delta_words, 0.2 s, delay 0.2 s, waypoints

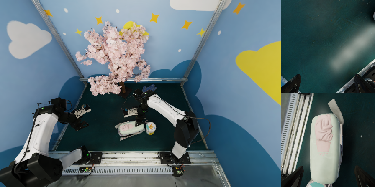R -28 630 267, -40 88 -26, -26 16 95, 90. L -388 631 259, 24 94 25, 71 0 -70, 89. Camera 803, 1 78 63, 100 -2 0

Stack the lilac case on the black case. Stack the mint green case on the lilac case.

done
